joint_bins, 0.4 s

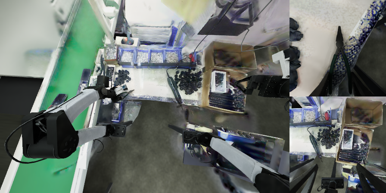R joints -12 77 98 -83 -6 -11, 280 -352 321, 49 1 -87, 1 -100 0, 95. L joints 5 90 40 -32 20 63, 264 274 16, 17 -33 -93, -87 -49 2, 51. Camera 122 55 642, 23 5 -97, 8 -100 -3

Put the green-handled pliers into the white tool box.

128 128 128 128 128 128 255 128 112 143 96 128 127 27
